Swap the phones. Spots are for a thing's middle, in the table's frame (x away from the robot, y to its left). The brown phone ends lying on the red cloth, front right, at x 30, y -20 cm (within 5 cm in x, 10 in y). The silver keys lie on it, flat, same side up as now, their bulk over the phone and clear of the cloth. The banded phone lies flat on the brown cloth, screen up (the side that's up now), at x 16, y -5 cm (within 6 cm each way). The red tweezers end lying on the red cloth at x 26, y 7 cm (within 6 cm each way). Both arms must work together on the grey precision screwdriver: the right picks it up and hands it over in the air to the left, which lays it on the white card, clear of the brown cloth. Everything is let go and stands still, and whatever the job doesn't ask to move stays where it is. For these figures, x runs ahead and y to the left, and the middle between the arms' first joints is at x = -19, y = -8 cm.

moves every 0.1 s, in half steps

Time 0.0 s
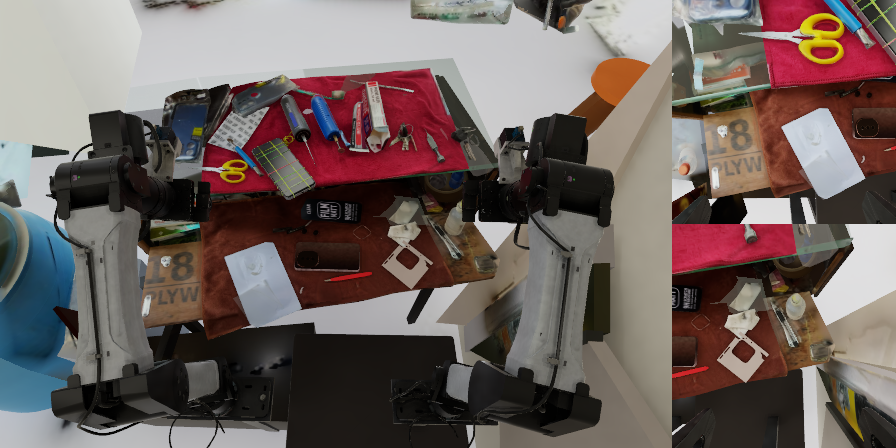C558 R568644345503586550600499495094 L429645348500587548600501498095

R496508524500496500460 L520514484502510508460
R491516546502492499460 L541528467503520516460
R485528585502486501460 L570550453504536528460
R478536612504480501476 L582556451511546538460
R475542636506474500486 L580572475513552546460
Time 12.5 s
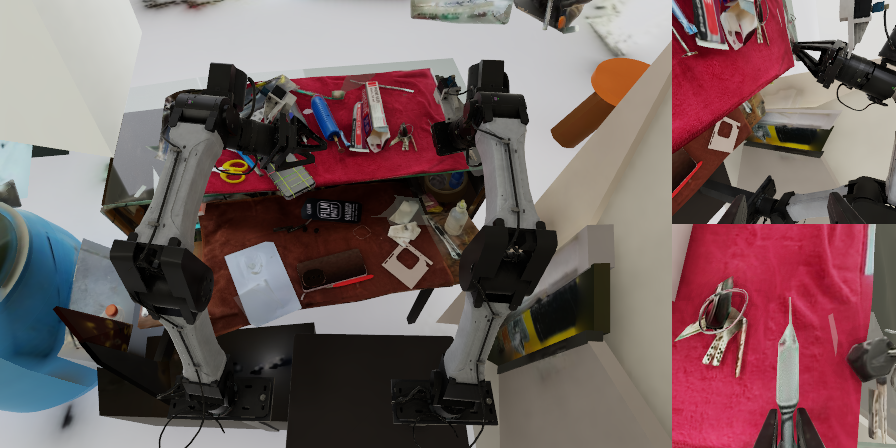C558 R557660399487583553597500524014 L491638373588545513547413482051

hold
hold
hold
hold
hold
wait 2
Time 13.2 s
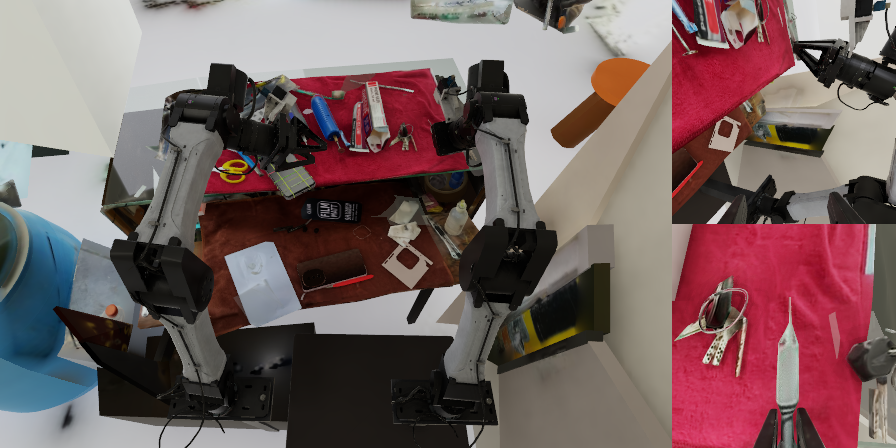C558 R557660399487584553597500524014 L491639372588545512547413483051

hold
hold
hold
R480486487500502508500
R457474473503504516500
R422456452504508530500
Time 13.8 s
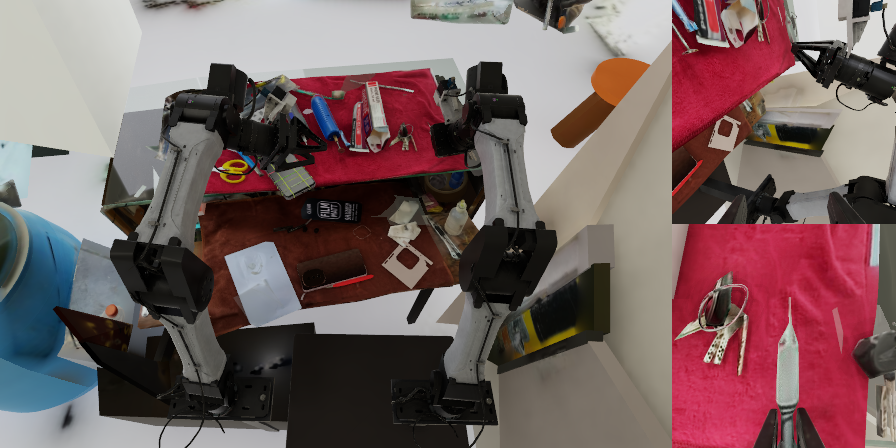C558 R556662397486585551598503522014 L491639372588545512547413483051

R387432435512508540500
R365404429520510548500
R359394430526514553500
R358406433524516555500
R360426434520518557500
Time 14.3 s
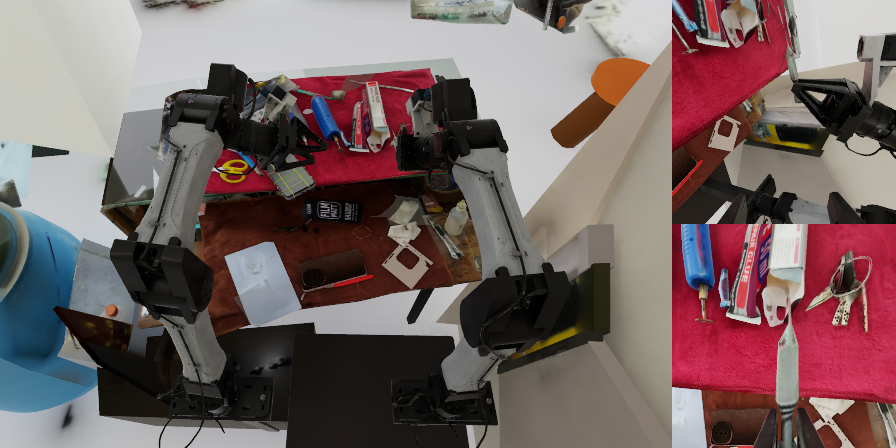C558 R530653380468577556595527517014 L491639372588545512547413483051

R361440436519518559500
R362442440519520559500
R377440450520520555500
R393436460523522552500
R425440478522522541500 L517508501
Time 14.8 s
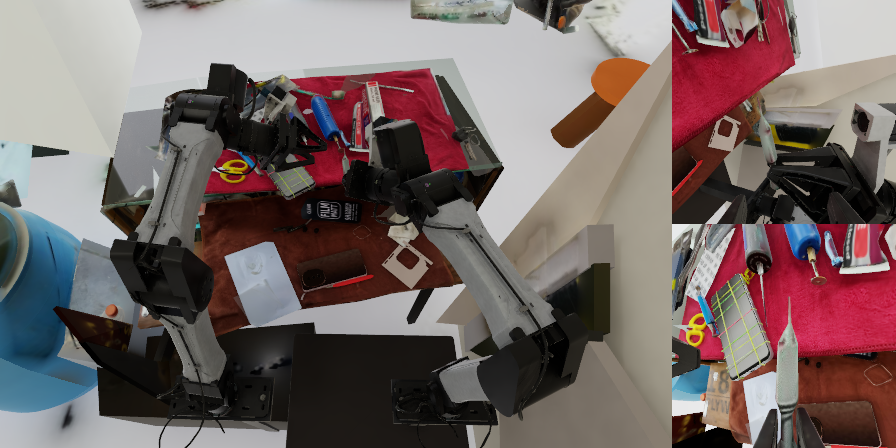C558 R502651365451563560584553513014 L491639372588545512547413483051

R449446490520520534500 L532514503
R476446505517518524500 L546522508
R495452510518514518500 L552526506
R503456510516510512500 L538518510502494501500
R504460505515506508500 L524510512505492503500
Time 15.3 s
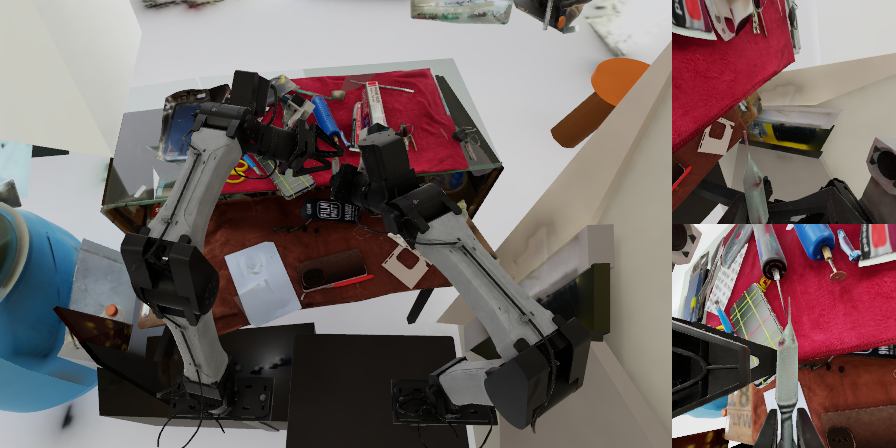C558 R498650365451558565580560506014 L499643373589544509545412485051

R499458502515502508500 L511500509507492502500
R494454500515498510500 L508498506507494504500
R493460498513498509500 L502496501507494502460
R495474497510498505500 L500494500507494502460
R496492499 L498494499505496503468
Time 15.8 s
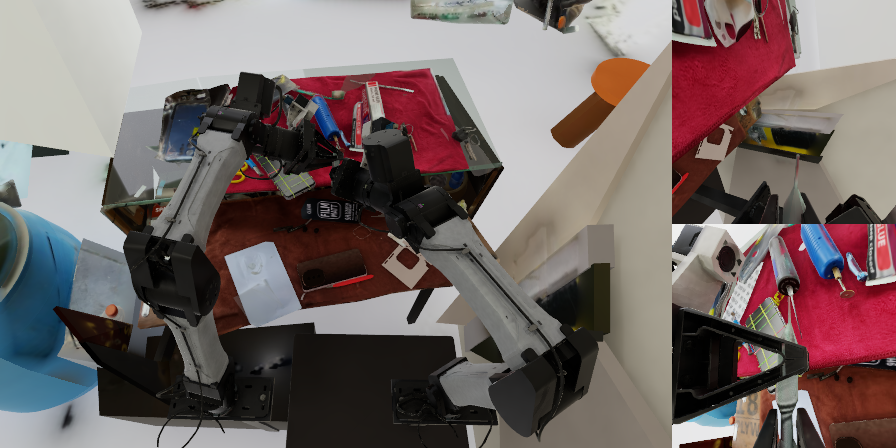C558 R498644365450552569578562510014 L501644374589544510545412485012

L497492497507496504487
L497492497506496505490
R498504501 L497494497505498503490
R500506500 L499496498504498501490
R501508502
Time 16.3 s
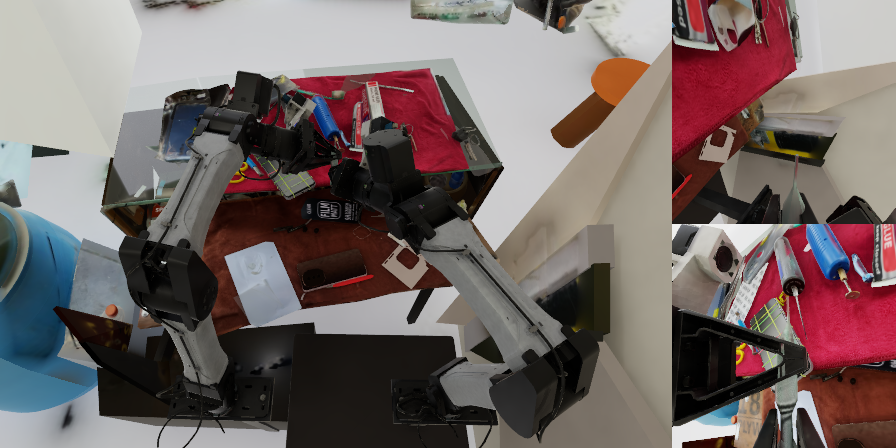C558 R498643365448550569577563512014 L500643374588545513547413485011

R501508502
R501506502 L504498499
R502506501 L504498499
R501506502
R501506502
R501506502
R501506502
R501506502
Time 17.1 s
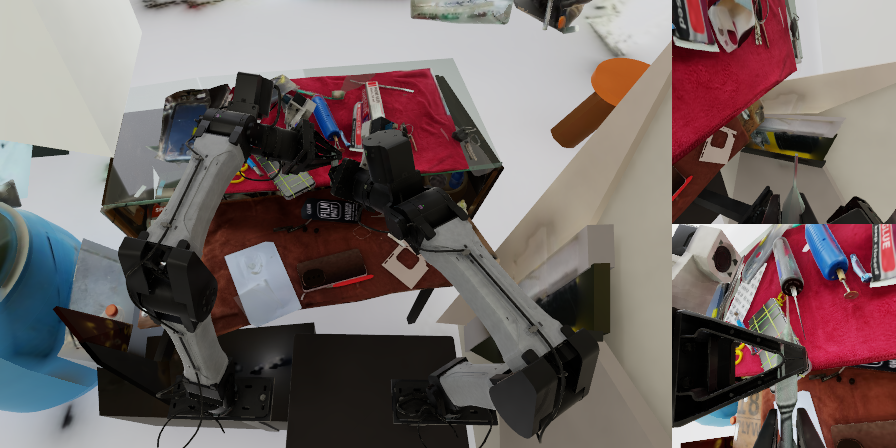C558 R498644365449550570577563511014 L500643374588545514547413484011

R500506500
R500506500
R500506500
R500504500
R500504500
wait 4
L501498498
hold
L501498498
L499496498
L501496498
L501496498
L501496498
R500502500498500499514 L501498498
R500502500498500499514 L501498498
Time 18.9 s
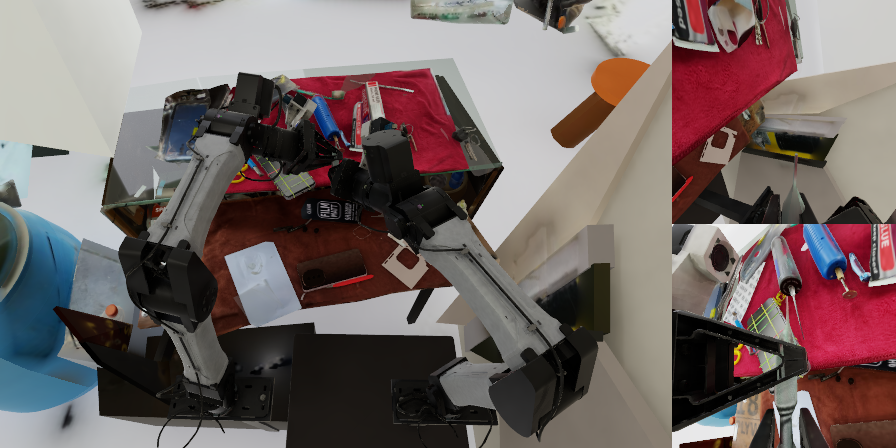C558 R498645365449552569578562510022 L501643374588545513547413483011

R502500499500500500510 L499498498
R503484497 L489500505
R503476497506500505500 L488504510
R501476498505500503500 L490506509
R517464479505500503500 L490504509
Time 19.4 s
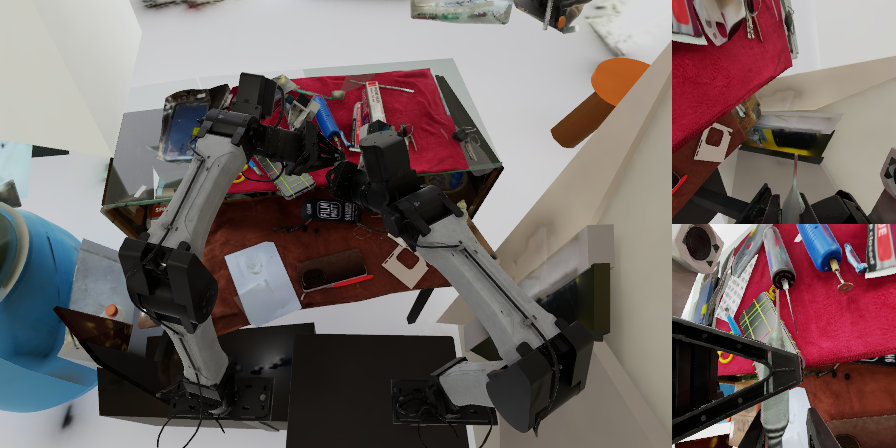C558 R498647365450554568578561509027 L502643373589544512546413483011

R533452461 L494504508
R556464492504498491500 L495504506
R572486533502496477500 L499504504
R586524588497494461500 L482510480499500511490
R584562611491490448500 L465516458499500519490
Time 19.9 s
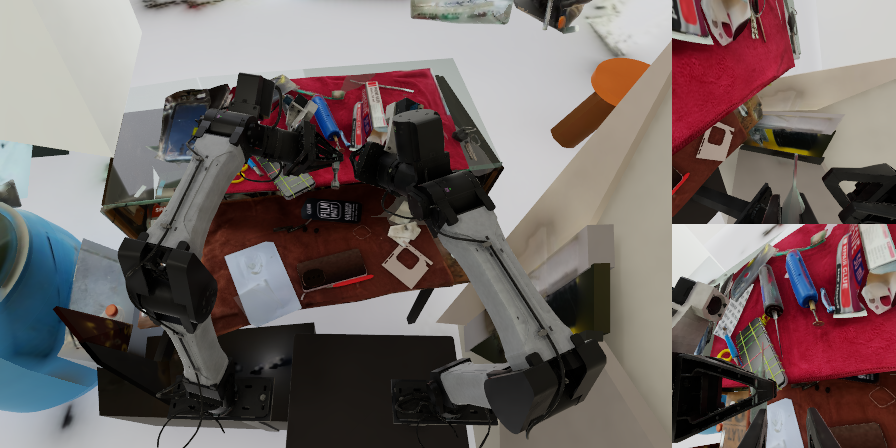C558 R511638371456554572583555510027 L500643372588546512547413484011

R582580618488484443540 L440524422499502532490
R583576615488482443540 L421530392499502540490
R585562615492480444524 L406546369497504549490
R587556614492482444500 L400562362495504556490
R585558609492482444500 L396586370491506561490
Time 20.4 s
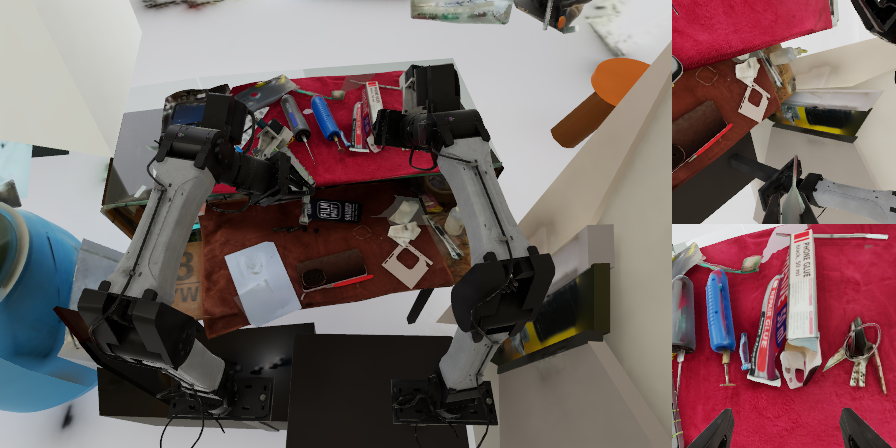C558 R528648398472568568595527513070 L485646352575564514566427483011

R586564602488486445500 L392604377488506566490
R575564578489488453500 L392630400488508572490
R565560558486492460500 L393646418488508574490
R546554530485494471500 L405660451490508574490
R533542520487494477500 L410668476492506573490
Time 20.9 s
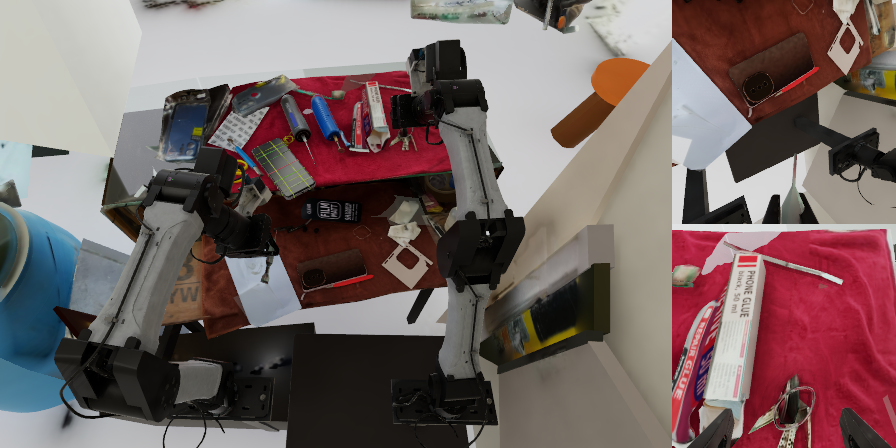C558 R540652414484573566598505518070 L467669333544589506589457486011

R521540507487496485500 L424668511497508570490
R517538501488498489500 L435666533502508564490
R514540498490500493500 L447650547504506557490
R513538501490500493500 L453638547504504551490
R513538502490502495500 L464604540505504540490
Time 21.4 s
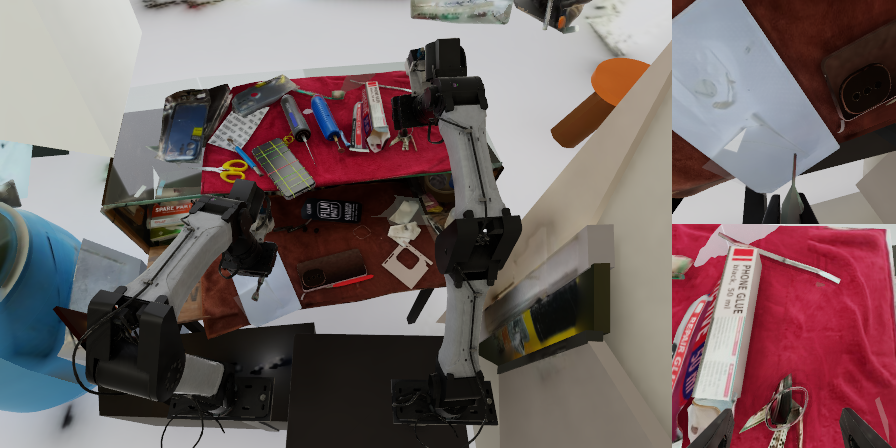C558 R540653414486575565598501520070 L458698337513599502598487482011

R511534503492502494500 L470578532505502532490
R511532503493502496500 L479548521504500522490
R507528502493500498500 L483532507501500516490
R504522501494500500500 L486524496497500511490
R500514500 L488522489495500510490
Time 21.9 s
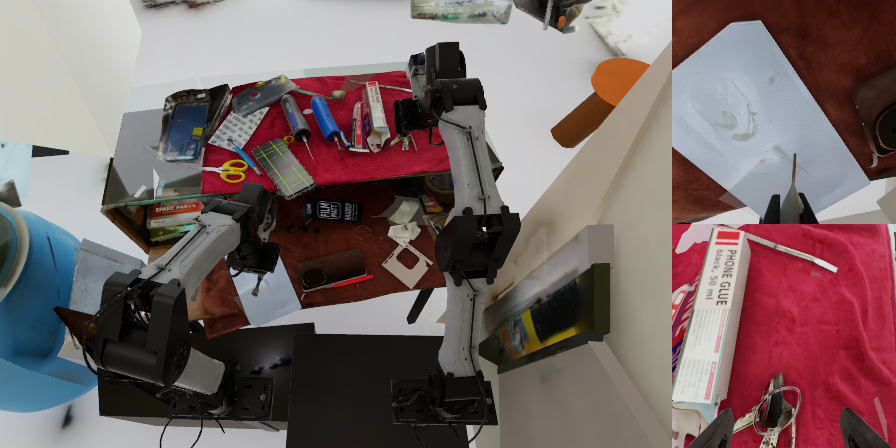C558 R542657415488577562598500519070 L457703342506600507598495481011

R498504499 L489522484493500510490
R498496499 L489522484493500510490
R498494499 L492518486492498509490
R498494501 L493512492495498506490
R498494501 L496504495
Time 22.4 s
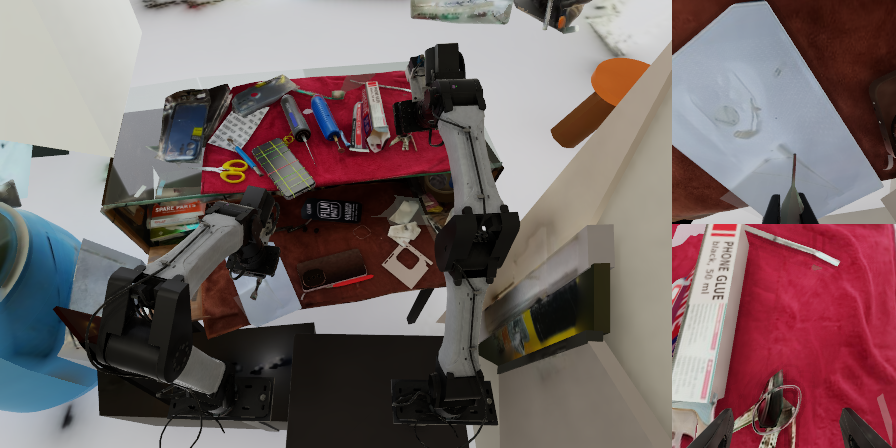C558 R542658414488578562598500519070 L455706340502600504598499482011

R498494501 L499502496
R498494501
R498494501
R498494501
R498494501
R498494501
R498494501
R500496500
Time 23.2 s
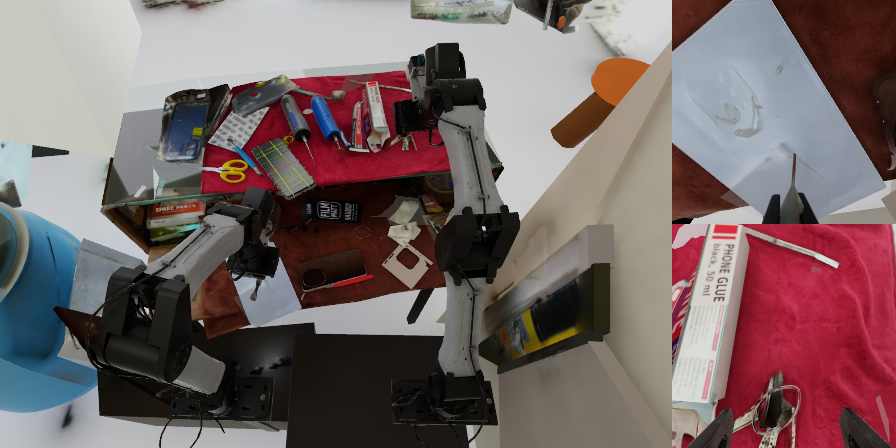C558 R542658414488578562598500519070 L455706340501600504598499482011

hold
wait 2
R499522511502500499500 L495518506499502498490
R498544521504502499500 L491538511501502498490
R498560530 L493550510
R499546532508502500500 L495554512
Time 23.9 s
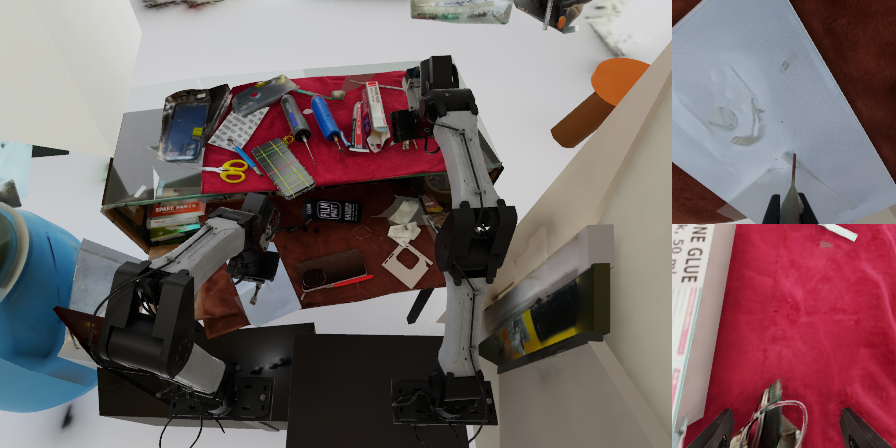C558 R542667417488579560598501519070 L454711339501600502598500482011

R501516531513502501500 L501540516505504496490
R503516524510502499500 L501528518505502496490
R503516512 L501516518505502496490
R504516505 L500508515
R505516496 L498506509
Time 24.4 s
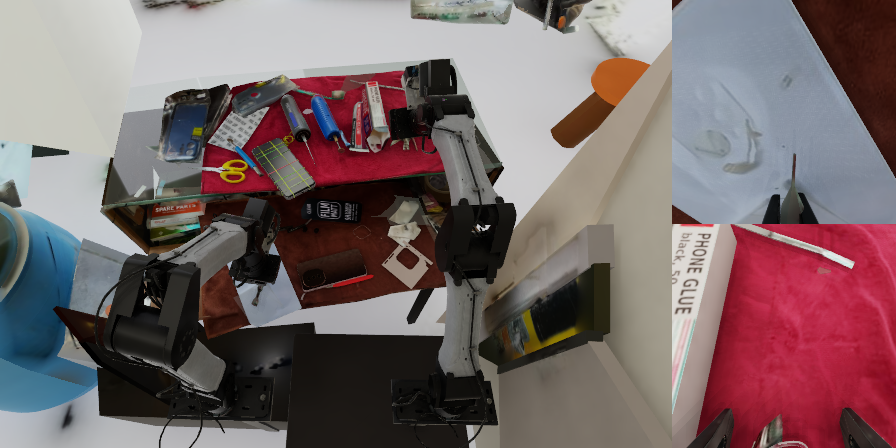C558 R541668421487575565598501519070 L454716340501600504598500482011

R505516494495502497500 L498504507
R507518481495512497493 L499504504501502498524
R508518471495524497493 L499504504499502498524
R511518459493538498490 L499504502499502498519
R516516454493550496493
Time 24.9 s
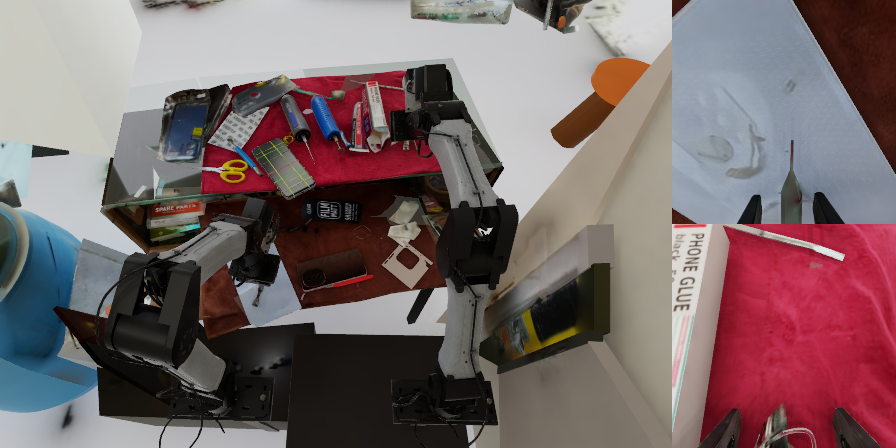C558 R541668419493573567600501509060 L454716341502600504598499481033

R514518456491556496493
R516518460491558496500
R516518468491542496500
R517518472491528498500
R516518475491516498460
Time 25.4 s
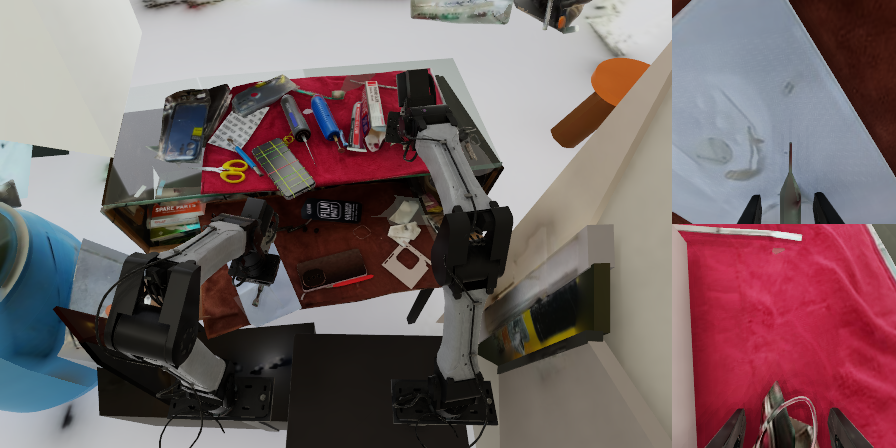C558 R541668416508573567599502486051 L454716341502600504598499480034

R514518475491510496460
R512518478490508495460
R512518478490506495460
R511516480490506495460
R509488481491504496490 L501472498502500499500
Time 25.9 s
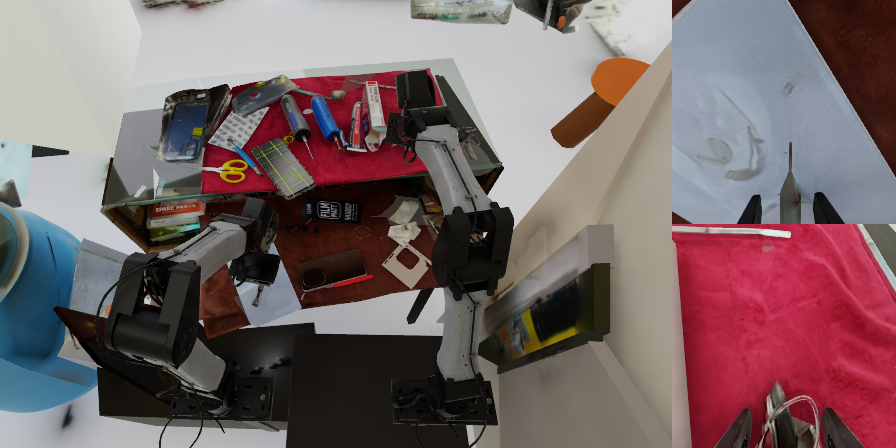C558 R542668415511574567598501482047 L454716341502600504598499480034

R506462484491502496490 L500444494504502499500
R522442481493500498490 L507436473512520490500
R535428490 L513434459522536483500
R570444482505496503490 L525454449528552475500
R605454476507496504490 L531478443527560471500
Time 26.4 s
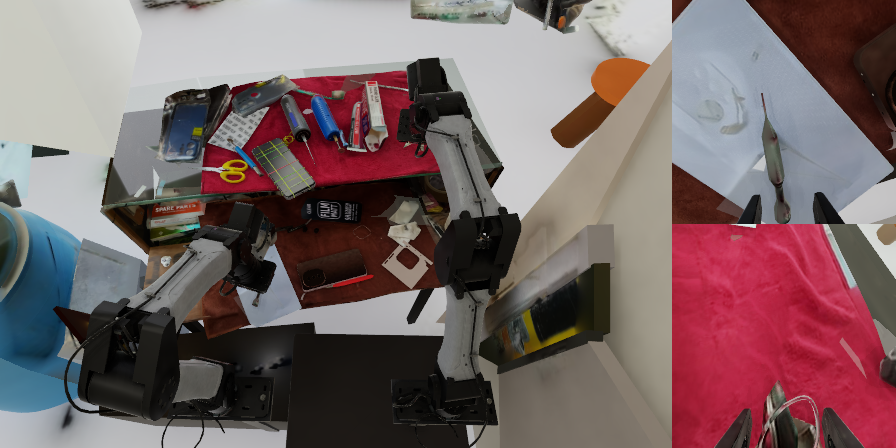C558 R551663408516580558598496479047 L455708334512598514593494465034

R624450468510494505490 L546488472530568468540
R621432471518490505490 L556486500536572467540
R591424484523486506490 L569480530541574463540
R566430491524482505490 L575476543545574462522
R537440506522482504490 L580474554547574459512
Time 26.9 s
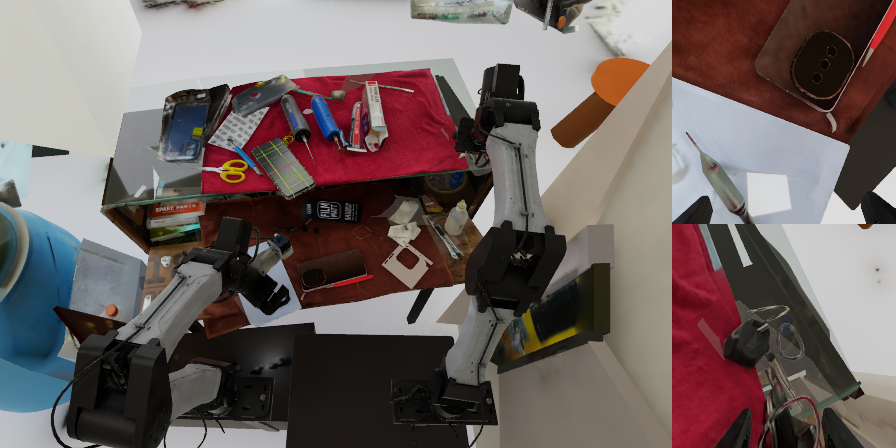C558 R578660397519582555596496474047 L464707333537591520569487429093

R517450514522482504490 L583474557547576459500
R498450521522484504490 L579474556543570463500
R488450524522486504490 L575468557544564464500
R486448525524488504490 L564460554541552467500
R488448524523490502490 L552456552536540473500
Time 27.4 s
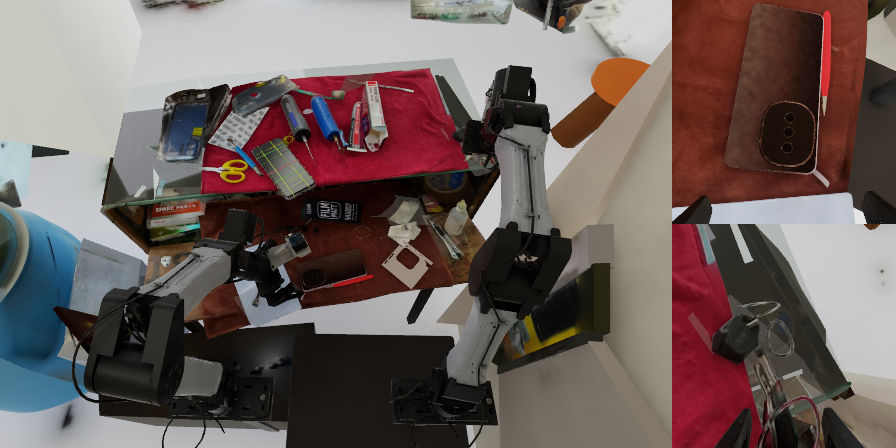C558 R580661396516582555597496478047 L475708340560579516537491408094

R490448524523490502490 L535462536527526480500
R491446526523490502490 L524466526521516486500
R493448525521492502490 L518472518514510490500
R496458522519494501490 L515476515510506491500
R501470516515498500490 L513478515510506491500
